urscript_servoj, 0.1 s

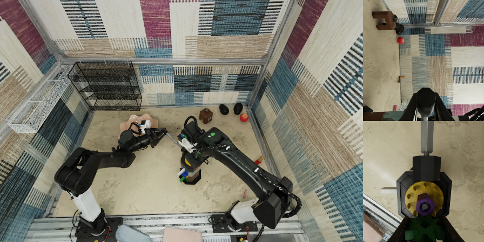R joints 40 79 80 -76 2 -1, 218 -133 201, 21 14 -97, 65 -76 3, 42. L joints -26 104 45 63 38 -90, 380 12 200, 45 -89 5, -5 3 100, 20. Camera -132 -73 893, 64 -1 -77, -3 -100 -1
servoj([0.7051, 1.3722, 1.4041, -1.3305, 0.0381, -0.0236]) # right
rq_move(139) # right
servoj([-0.4503, 1.8107, 0.7866, 1.0932, 0.6681, -1.5702]) # left
rq_move(200) # left

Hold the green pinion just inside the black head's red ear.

rq_move(168) # right
servoj([-0.4702, 1.8080, 0.7692, 1.1145, 0.6488, -1.5758]) # left
rq_move(236) # left
